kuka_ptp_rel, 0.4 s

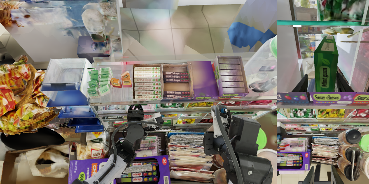R joints -14 77 99 -83 -6 -12, 276 -258 460, 50 0 -87, 0 -100 0, 26. L joints -36 101 51 38 -28 83, 446 -10 335, 98 -11 -18, -18 0 -98, 46. Camera 140 -11 1132, 41 -1 -91, -3 -100 -1

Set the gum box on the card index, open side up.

R: GRIP(26.7)
L: PTP_REL {A1 -0.98, A2 3.04, A3 2.09, A4 -0.77, A5 -3.95, A6 0.23}
L: GRIP(46.5)
